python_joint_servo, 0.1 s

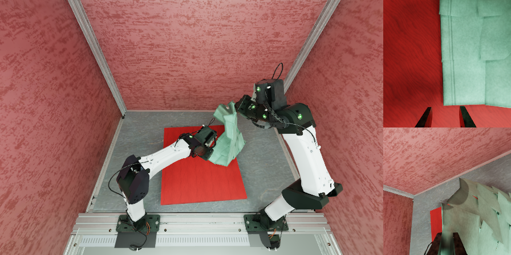R joints 28 93 132 -73 7 47, 352 -135 444, 78 28 -56, -9 -83 -55, 12. L joints -48 102 87 -46 -3 -9, 305 -22 154, 36 -32 -88, -63 -78 3, 33. Camera -118 62 887, 63 -1 -78, -1 -100 1
right.servo_j([0.495, 1.625, 2.307, -1.270, 0.124, 0.814])
right.gripper.move(0.012)
left.servo_j([-0.843, 1.788, 1.525, -0.798, -0.059, -0.155])
left.gripper.move(0.033)

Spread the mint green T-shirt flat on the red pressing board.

right.gripper.move(0.000)
left.servo_j([-0.860, 1.829, 1.552, -0.789, -0.116, -0.204])
left.gripper.move(0.034)
